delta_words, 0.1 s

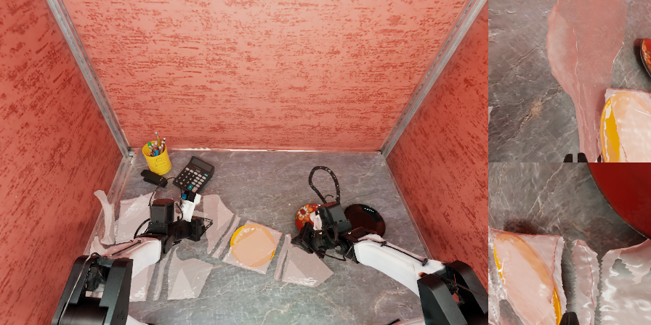R 177 811 358, -57 77 28, 69 63 -34, 0. L -104 790 413, 69 52 50, 72 -54 -43, 4. Camera 870, 1 76 65, 100 -2 0

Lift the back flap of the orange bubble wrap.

R left 14 up 13 away 16 tipaway 1 tipleft 4 L tipaway 0 close 4
